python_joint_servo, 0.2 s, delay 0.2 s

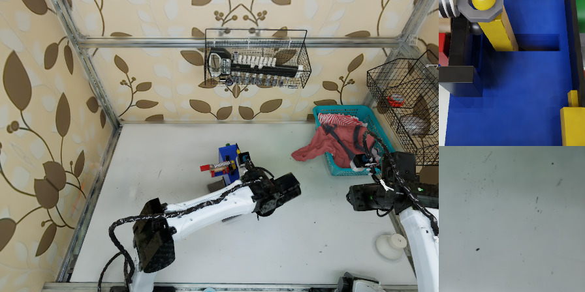R joints -10 60 66 -69 -8 -15, 238 -329 213, 46 5 -88, 11 -99 0, 27. L joints -64 111 105 -75 -43 -77, 280 -5 202, 67 20 -72, 28 -96 -1, 65. Camera -120 54 893, 63 2 -78, 1 -100 -2
right.servo_j([-0.183, 1.048, 1.150, -1.199, -0.135, -0.266])
right.gripper.move(0.027)
left.servo_j([-1.121, 1.945, 1.825, -1.315, -0.750, -1.345])
left.gripper.move(0.065)

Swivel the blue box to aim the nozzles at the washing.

left.servo_j([-1.119, 1.947, 1.829, -1.319, -0.748, -1.344])
left.gripper.move(0.078)
